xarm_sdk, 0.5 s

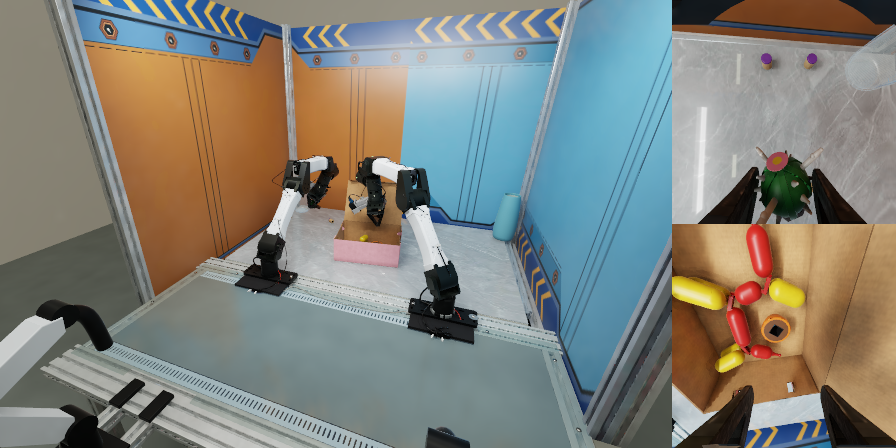R 341 -16 146, 18 -13 -98, 98 12 16, 62. L 488 355 120, 12 47 -88, 99 -1 13, 50. Camera -828 -270 634, 86 33 -39, 36 -93 0
right.set_servo_cartesian([341.3, -16.1, 145.6, 170.6, 8.4, 95.7])
right.set_gripper_position(562)
left.set_servo_cartesian([488.1, 355.3, 120.0, 171.7, -27.8, 93.5])
left.set_gripper_position(449)

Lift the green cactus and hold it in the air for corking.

right.set_servo_cartesian([344.1, 18.7, 163.7, 168.7, -6.7, 85.6])
right.set_gripper_position(325)
left.set_servo_cartesian([456.0, 321.4, 147.2, 162.8, -15.8, 91.5])
left.set_gripper_position(61)
